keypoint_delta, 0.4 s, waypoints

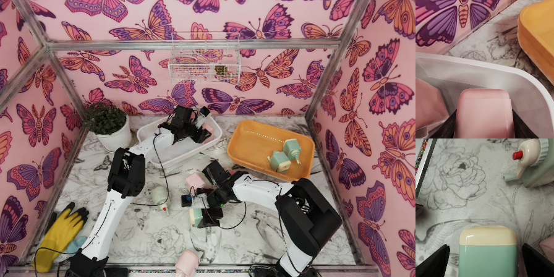R -39 819 329, -58 81 -13, -20 2 98, 87. L -18 811 717, 60 62 50, 64 0 -76, 56. Camera 879, -1 77 64, 100 1 0

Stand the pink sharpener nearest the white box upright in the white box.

R499498501488502559512499441 L499501500507500491493500508
